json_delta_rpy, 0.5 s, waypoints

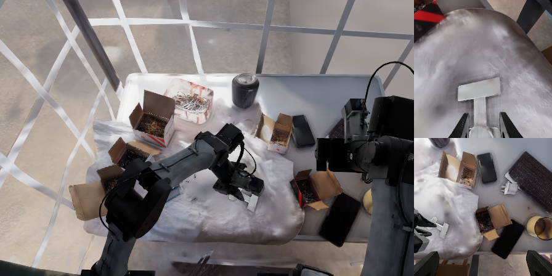R 272 -301 303, 45 -2 -89, -2 -100 1, 92. L 255 -109 49, -36 -54 -76, -85 53 3, 33. Camera -6 -19 903, 47 2 -88, 2 -100 -2

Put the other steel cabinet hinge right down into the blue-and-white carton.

{"right": {"rotation": {"roll": 0.0, "pitch": -0.1, "yaw": 0.0}}, "left": {"position": {"x": 2.7, "y": -7.6, "z": -21.5}, "rotation": {"roll": 0.0, "pitch": -0.5, "yaw": 0.5}, "grip": 0.37}}
